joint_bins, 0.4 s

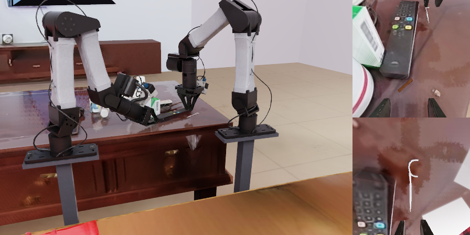R joints 32 94 57 -54 0 89, 225 -169 41, -1 0 -100, -83 -55 1, 18. L joints -62 95 17 46 -2 -1, 172 -4 26, 42 -73 -53, -87 -50 0, 41. Camera -889 218 424, 90 -27 -34, -29 -96 0

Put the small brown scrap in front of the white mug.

128 133 121 140 128 128 51 129 146 131 144 129 129 110
